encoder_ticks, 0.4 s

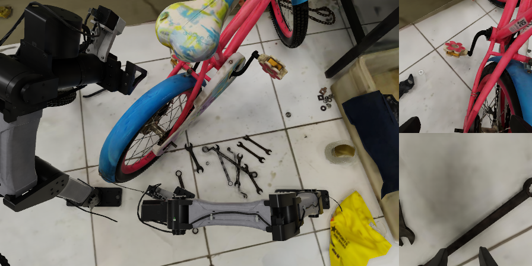R joints 92 130 113 -69 3 26, -10 68 64, 4 7 -100, 91 -42 1, 33. L joints -29 102 142 -88 9 -6, 327 178 397, 49 -45 -75, -50 -85 18, 90. Camera 64 10 881, 21 -1 -98, 1 -100 1
3097,3522,3337,1263,2083,2346,33,1720,3207,3664,1044,2155,1978,90

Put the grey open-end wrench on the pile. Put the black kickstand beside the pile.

3143,3613,3483,1230,2108,2395,34,1780,3216,3595,1121,2202,2099,92
